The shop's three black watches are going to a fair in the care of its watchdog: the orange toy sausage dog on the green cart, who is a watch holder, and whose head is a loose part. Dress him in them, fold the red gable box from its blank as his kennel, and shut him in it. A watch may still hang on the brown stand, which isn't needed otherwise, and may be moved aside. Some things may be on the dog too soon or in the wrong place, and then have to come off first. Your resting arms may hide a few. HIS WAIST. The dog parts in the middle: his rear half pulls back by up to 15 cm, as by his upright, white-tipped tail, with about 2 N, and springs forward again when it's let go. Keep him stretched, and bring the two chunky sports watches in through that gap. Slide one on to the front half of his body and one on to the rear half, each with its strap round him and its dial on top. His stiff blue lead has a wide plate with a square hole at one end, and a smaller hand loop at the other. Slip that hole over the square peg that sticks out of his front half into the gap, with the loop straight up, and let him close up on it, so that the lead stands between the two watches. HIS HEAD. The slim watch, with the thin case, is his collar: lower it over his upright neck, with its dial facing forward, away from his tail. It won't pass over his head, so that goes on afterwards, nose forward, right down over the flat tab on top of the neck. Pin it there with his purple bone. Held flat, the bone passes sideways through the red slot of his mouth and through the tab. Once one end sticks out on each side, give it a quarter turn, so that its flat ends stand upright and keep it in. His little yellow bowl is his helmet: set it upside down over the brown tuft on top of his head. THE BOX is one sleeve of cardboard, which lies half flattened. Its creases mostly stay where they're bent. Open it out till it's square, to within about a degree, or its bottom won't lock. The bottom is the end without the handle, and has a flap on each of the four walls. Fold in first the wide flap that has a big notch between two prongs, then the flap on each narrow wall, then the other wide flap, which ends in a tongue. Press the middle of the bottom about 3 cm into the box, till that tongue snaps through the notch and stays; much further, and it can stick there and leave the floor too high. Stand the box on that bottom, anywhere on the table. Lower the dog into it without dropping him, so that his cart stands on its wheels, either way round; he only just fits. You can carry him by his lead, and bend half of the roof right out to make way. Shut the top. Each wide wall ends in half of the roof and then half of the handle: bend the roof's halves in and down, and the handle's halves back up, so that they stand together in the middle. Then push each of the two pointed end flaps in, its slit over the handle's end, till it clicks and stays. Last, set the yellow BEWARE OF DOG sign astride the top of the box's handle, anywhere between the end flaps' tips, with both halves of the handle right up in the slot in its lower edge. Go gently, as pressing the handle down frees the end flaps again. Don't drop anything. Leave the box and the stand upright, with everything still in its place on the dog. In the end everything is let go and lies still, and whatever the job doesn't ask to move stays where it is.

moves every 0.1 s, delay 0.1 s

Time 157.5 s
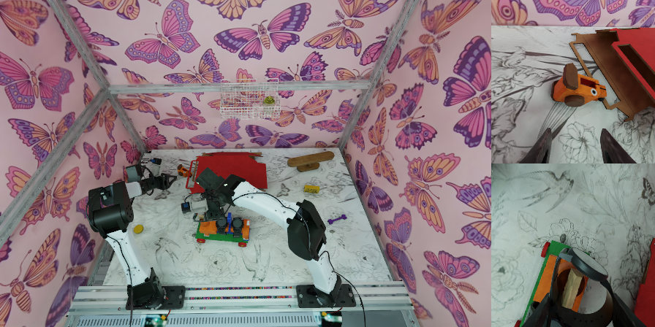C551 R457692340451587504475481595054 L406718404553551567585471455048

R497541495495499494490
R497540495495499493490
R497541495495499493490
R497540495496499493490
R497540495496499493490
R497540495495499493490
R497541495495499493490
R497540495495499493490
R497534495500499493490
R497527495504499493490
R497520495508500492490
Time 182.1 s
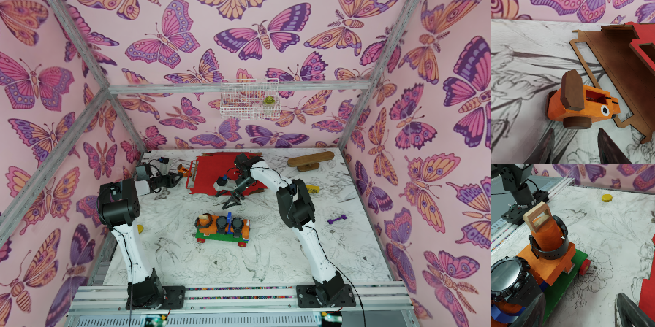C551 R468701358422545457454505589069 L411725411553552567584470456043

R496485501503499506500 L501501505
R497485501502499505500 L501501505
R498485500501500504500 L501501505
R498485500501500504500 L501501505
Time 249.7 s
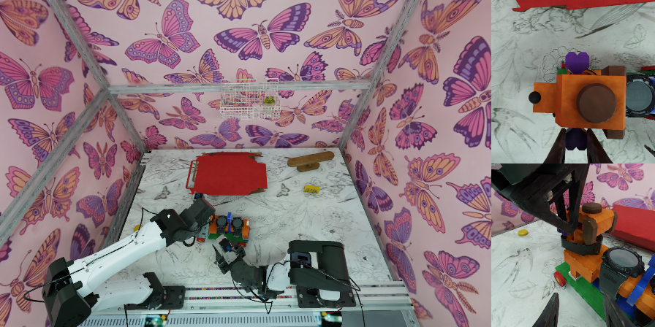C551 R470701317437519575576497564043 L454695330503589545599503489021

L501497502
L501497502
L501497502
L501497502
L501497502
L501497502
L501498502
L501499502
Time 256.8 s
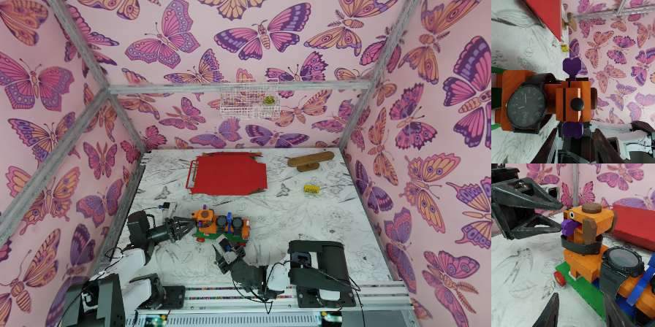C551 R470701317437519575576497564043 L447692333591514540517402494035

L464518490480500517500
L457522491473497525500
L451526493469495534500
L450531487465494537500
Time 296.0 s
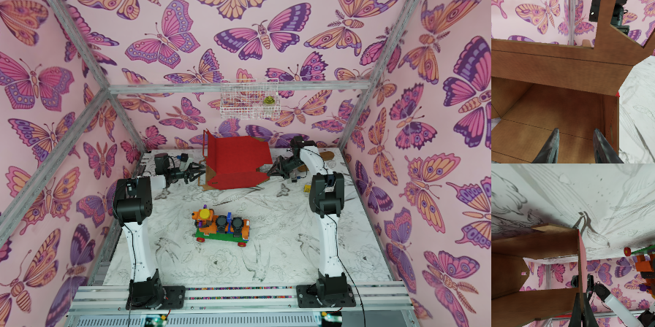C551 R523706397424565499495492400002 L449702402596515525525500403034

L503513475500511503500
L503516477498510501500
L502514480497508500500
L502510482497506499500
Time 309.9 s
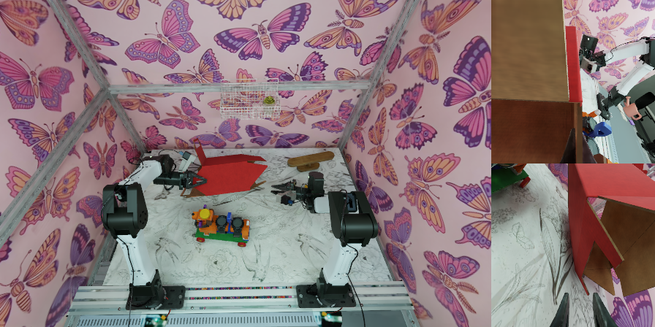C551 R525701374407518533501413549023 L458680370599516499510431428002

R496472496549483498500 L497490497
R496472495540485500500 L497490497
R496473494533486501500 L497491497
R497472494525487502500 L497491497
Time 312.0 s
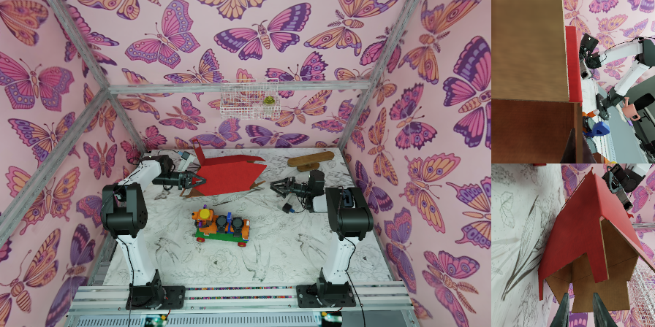C551 R524696375404507527493400503023 L458679370599515499510430429002

R500493494501496501500 L500492498
R500494494501496501500 L500492498
R500493494501496501500 L500492498
R500493495501496501500 L500492498
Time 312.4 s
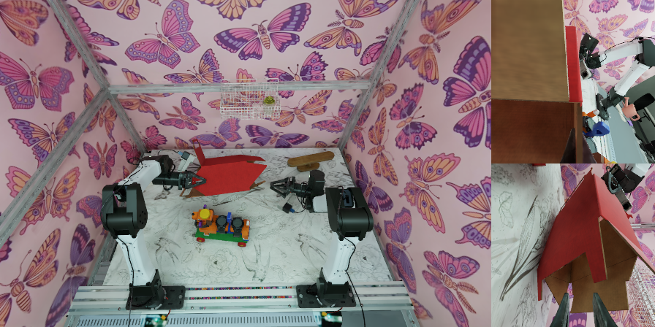C551 R524696375404507527493400503023 L458679369599515499510431429002

R500493495501496501500 L500493499
R500493495501496501500 L500496499
R500494495501496501500
R500494494501496501500
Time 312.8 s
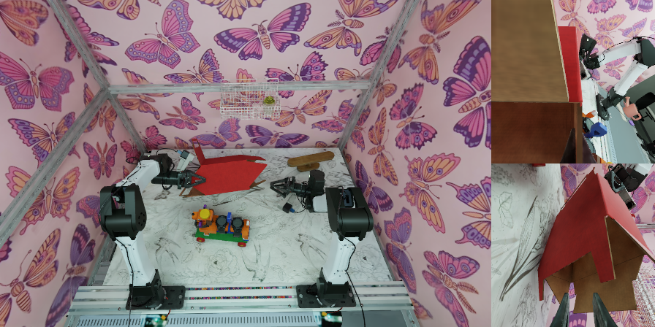C551 R524696375404507526493400503023 L458677369599515500510432427002

R500494495502497501500
R493494493503497501483
R486494490504497502483
R479495489505496502493
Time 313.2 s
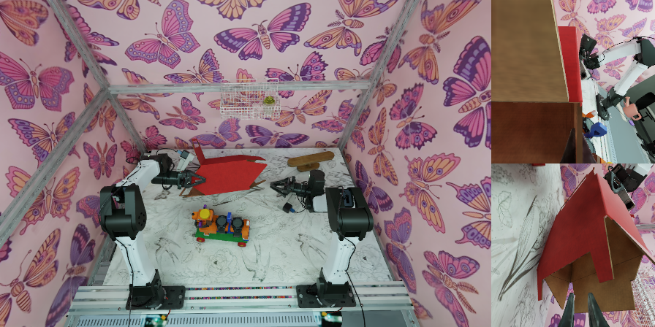C551 R524695375404506527493400500004 L458677369599515500510432427002

R474496487504497502500
R477493494503497502500
R483490501501497502500
R488486508501497502500
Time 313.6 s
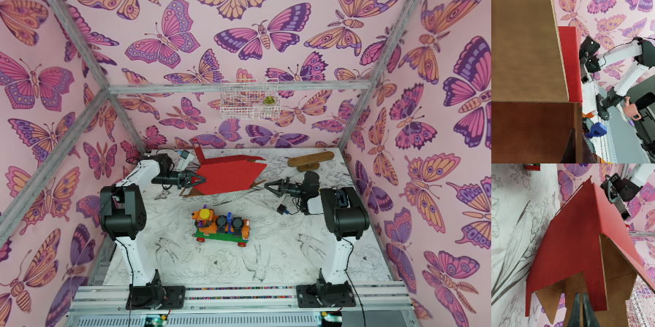C551 R516693373403504524495400496004 L458677369599515500510432427002

R488483511501496503500
R485484509500495503500
R482486507499494503500
R481488504500494502500
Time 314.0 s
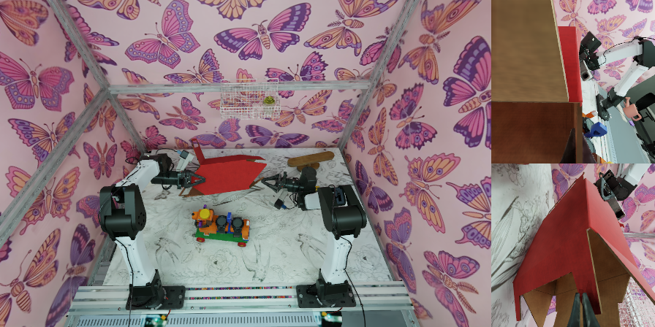C551 R513689378402501522497400494004 L457677369599515500511432427002

R482490502501494502500 L502501500
R484492500500495502500 L501501500
R487495499500495502500
R488495498500495502500
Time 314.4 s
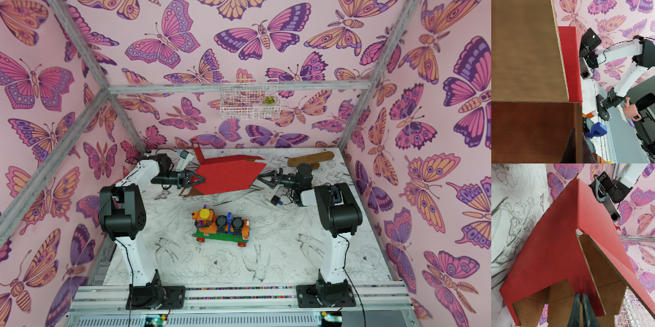C551 R509686380402500518499400493004 L457677369599515500511432427002

R488495497501495502500
R487495497501495501500
R486495496501495501500
R489496496501495501500 L501502500
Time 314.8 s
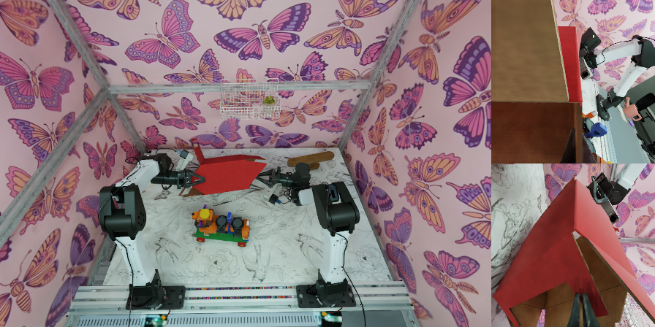C551 R507685380401498516500400492004 L457676369599515500511432427002

R491498496500496501500 L501503500
R494499496500497501500 L500503500
R494499496500497500500 L500503500
R494499495500497500500 L500503500
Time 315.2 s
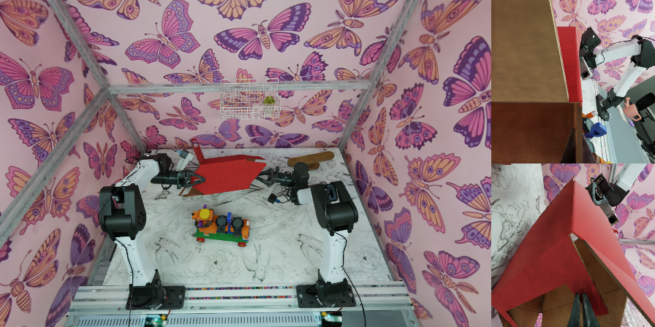C551 R506685380401498516501400492004 L457676369599515500511432427002

R495499495500497500500 L500503500
R495499495500497500500 L500503500
R494499495500497500500 L500503500
R494499495500497500500 L500503500
R494499495500497500500 L500503500
R495499495500497500500 L500503500
R495499496500497500500 L500503500
R495499496 L500503500
R496499497 L500503500
R496499496 L500503500
R496499496 L500503500
R496499496 L500503500
R496499496 L500503500
R496499497 L500503500
R497499497 L500503500
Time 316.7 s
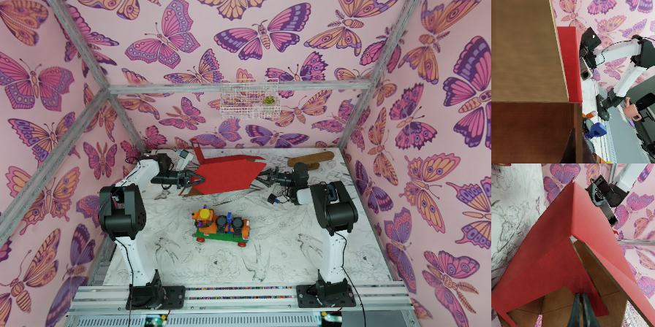C551 R505685380401498515501400492004 L457676369599515500511432427002

R498499498 L500503500
L500503500
L500503500
L500503500
L500503500
L500502500
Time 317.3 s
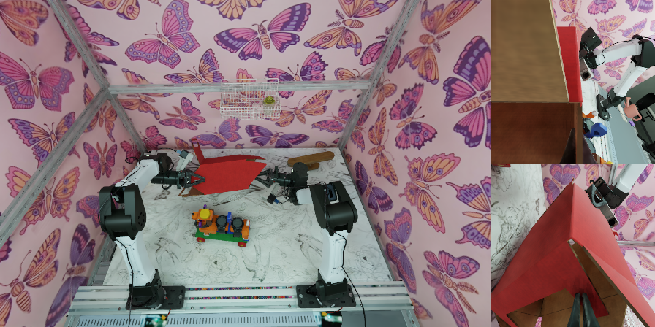C551 R505685380401498514501400492004 L457676369599515500511433427002

L500502500
L500502500
R494499501500498501500 L500502500
R489497502499496501500 L500502500
R483499501500495502500 L500502500
R481500499501495503500 L500502500
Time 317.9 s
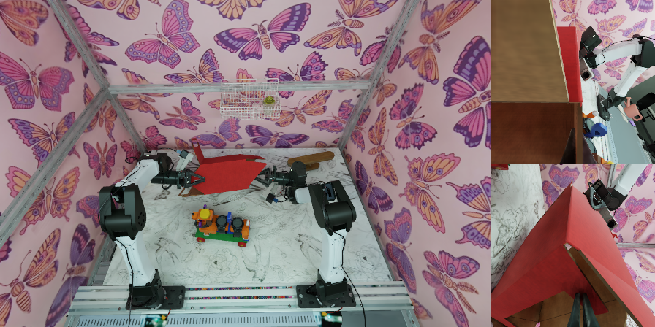C551 R502684380401497511502400493004 L457676370599515501511433427002

R482503497502496503500 L500502499
R483504495502496503500
R490502496502497502500
R494501497502498502500
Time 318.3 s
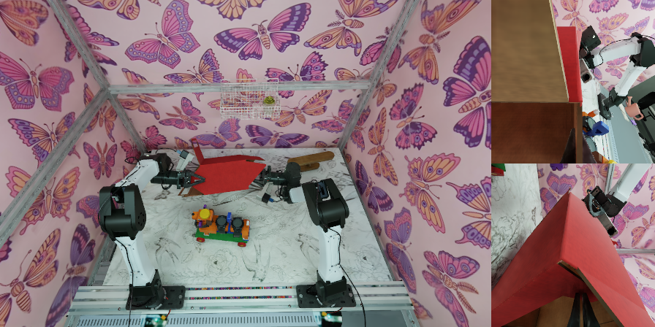C551 R497685379400494506505400492004 L457677370599517500512433427002

R497500498
R498500499
R506501498
R513502498
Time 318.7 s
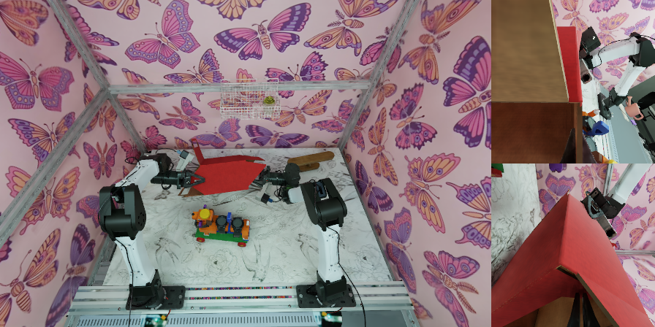C551 R496685379400493505506401492004 L457677369599517500512433427002

R525503498
R535506498
R540504493494505500500
R539502489489509499500
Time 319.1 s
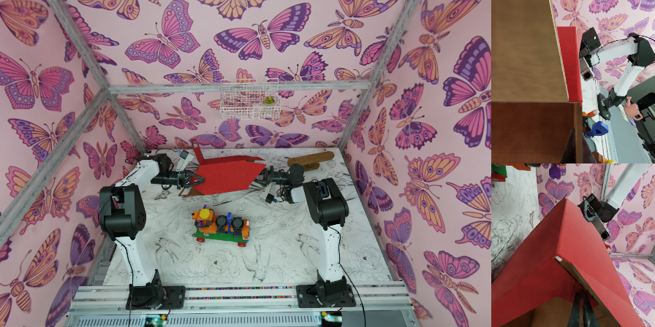C551 R504685378400493504507401491004 L457677369599516500511432427002

R528494482485512500500
R519478481486514500500
R515473485485517500500
R515479490482519500500
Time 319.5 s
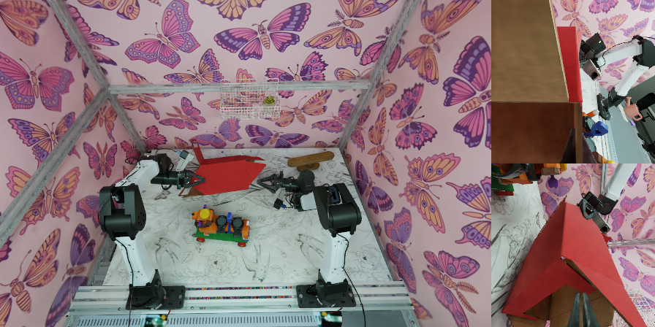C551 R510681370401495514506400505004 L457677369599516501511432427002

R512482497480520499500
R510483503478520499500
R507479511479519499500
R504479516479517499500
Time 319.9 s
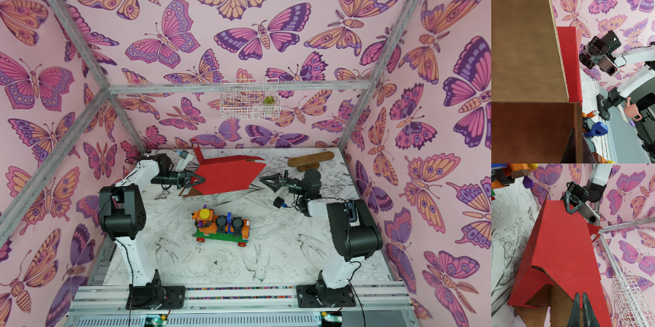C551 R511671368404498529507402519004 L457677369599516501511432427002

R503486518481515499500
R503488518485513499500
R505496512489510499500
R506499507493507499500
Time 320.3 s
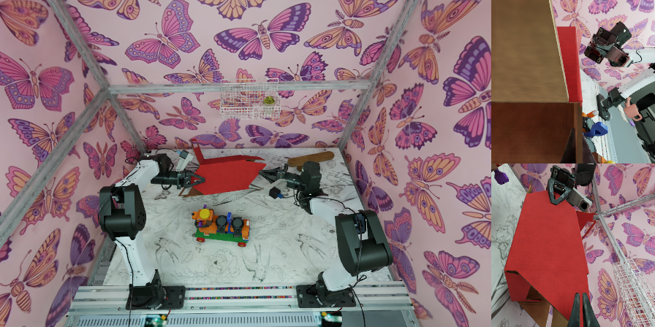C551 R510667372408504538509406532004 L457677369599516501511432427002

R506499504497505499500
R506495503500504500500
R505492502501503500500
R505491502502503500500
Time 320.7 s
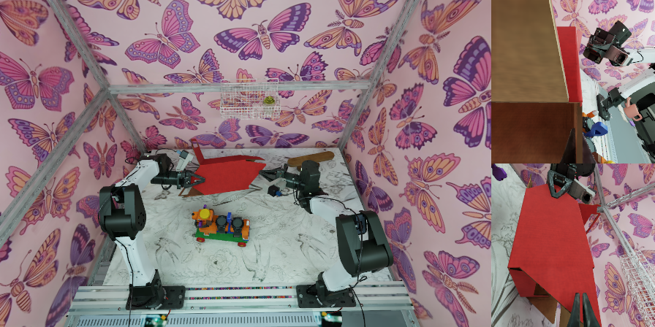C551 R511669373409507540509407536004 L457677369599516501511432427002

R505491502502503500500
R505491502503503500500
R505490502503503501500
R505490502503503501500
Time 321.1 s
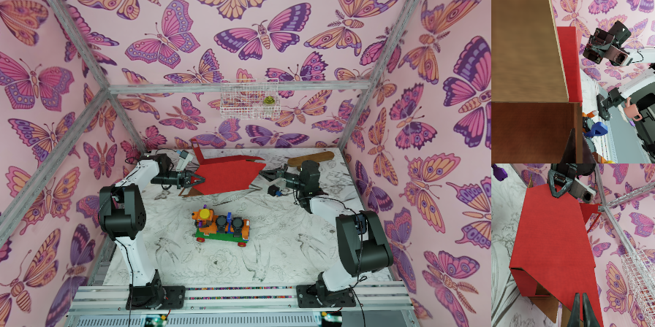C551 R511669373409507540509408537004 L457677369599516501511432427002

R505490502504503501500
R505490502504503500500
R505490502504503500500
R505490502504503500500
R505490502504503500500
R505490502504503500500
R505490501504503500500
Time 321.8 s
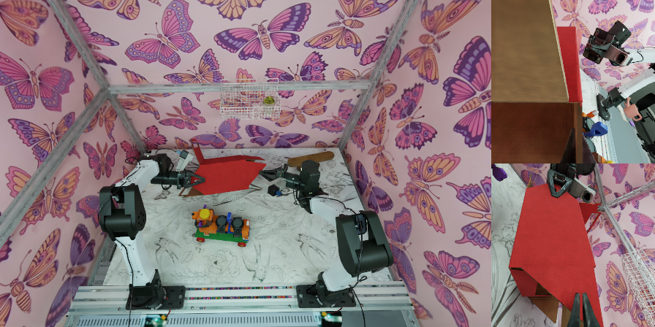C551 R511669373409507540509408537004 L457677369599516501511432427002

R504491501504502500500
R503494501503501500500
R503497502
R503498502
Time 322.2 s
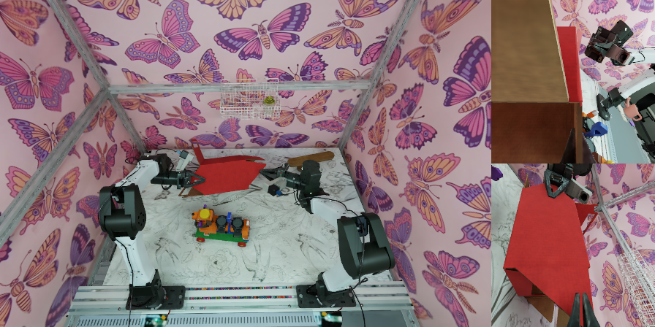C551 R511667373409506541510407536004 L457677369599516501511432427002

R502498501
R502498501
R502498501
R502498501
R500502507
R499506513501501500500
R498511520500502499500
R497518524
R496521525
R494521524
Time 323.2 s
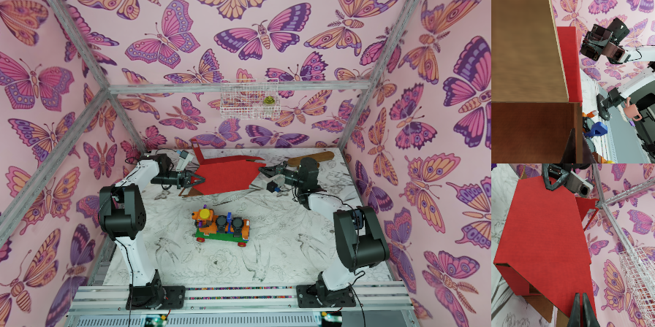C551 R510670379409507542510408537004 L457677369599516501511432427002

R491520522
R489519520501501500500
R485518518
R482517517
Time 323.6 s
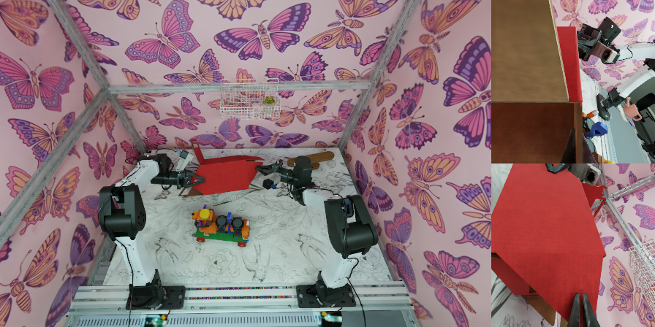C551 R507675384409507542509408537004 L457677369599516501511432427002

R479515513
R477513510
R479510507
R480508505
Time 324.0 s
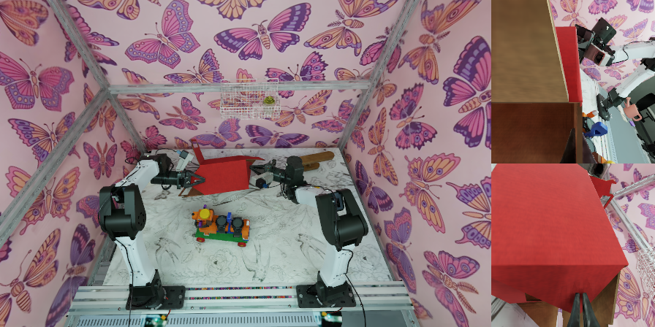C551 R500678387410507542509407536004 L457677369599515501511432427002

R486507503
R492507503
R495506502
R496506502
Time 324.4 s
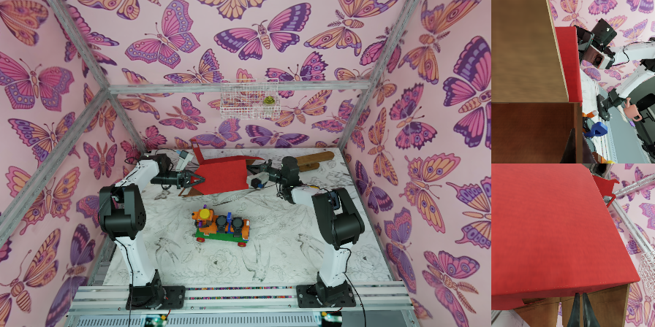C551 R498679388410507544510407536004 L457677369599515501511432427002

R504506498
R511505494
R525506490
R537507485499499500500
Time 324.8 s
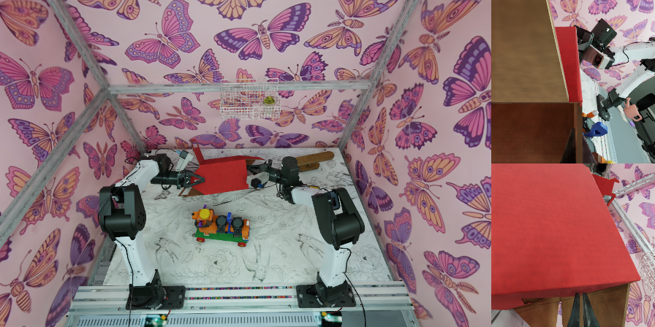C551 R499680387410508544510408537004 L457677369599515500511432427002

R531502487
R521506502502501499500 L497501502
R511516514502502497500 L497501502
R506519514501502497500 L498500501
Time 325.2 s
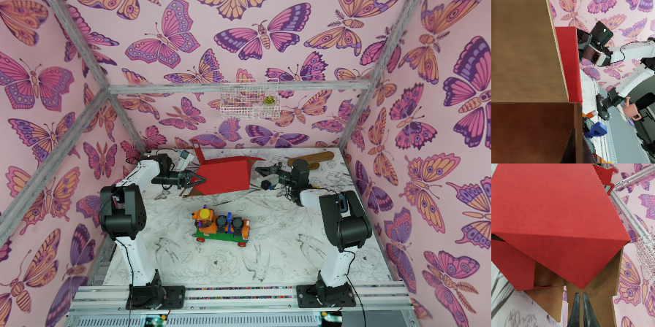C551 R508681387412509546510408538004 L458677369599515500510432427002

R506528522500503496500
R509533529500506495500 L499500501
R509528527500506496500 L498501502
R510531529499507495500 L498501502
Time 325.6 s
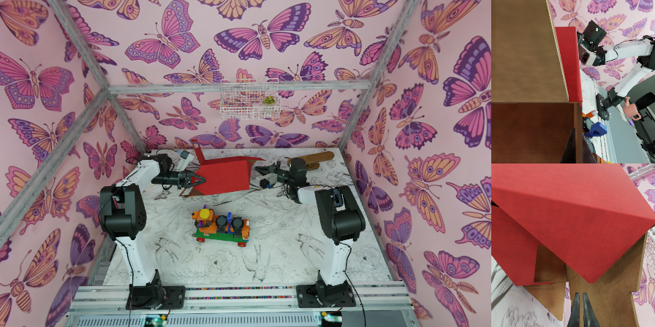C551 R509688394413511548509408537004 L458677369599515500510432427002

R510533530499507495500 L498501502
R509529526499506495500 L499500501
R511535528498507495500 L499501501
R511537530498507495500 L498501502
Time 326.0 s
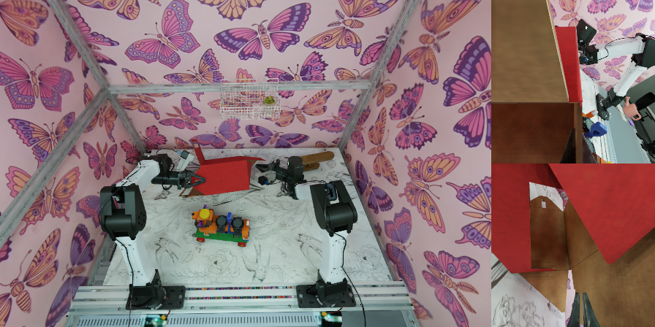C551 R510693401416514552507407537004 L458677369599515500510432427002

R510532526498506495500 L498501502
R511536527498507495500 L498501502
R512537529497507494500 L499501502
R510533526498506495500 L499501502
